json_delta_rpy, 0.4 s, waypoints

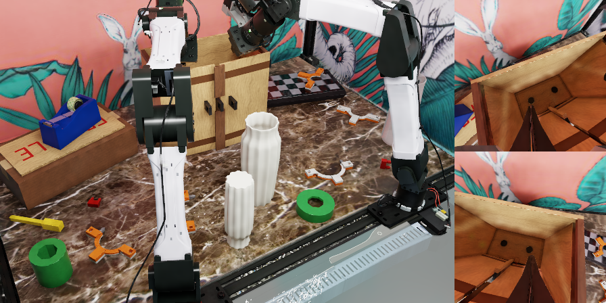R 472 -106 253, 70 8 -71, 11 -99 0, 0. L 495 44 253, 62 -36 -70, -50 -87 0, 0. Camera -474 480 797, 67 -40 -62, -51 -86 0

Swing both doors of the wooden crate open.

{"right": {"position": {"x": -34.3, "y": 14.2, "z": 7.4}, "rotation": {"roll": 1.4, "pitch": -1.8, "yaw": -0.3}}, "left": {"position": {"x": -14.8, "y": 8.1, "z": -0.6}, "rotation": {"roll": 1.6, "pitch": 1.7, "yaw": 1.4}}}
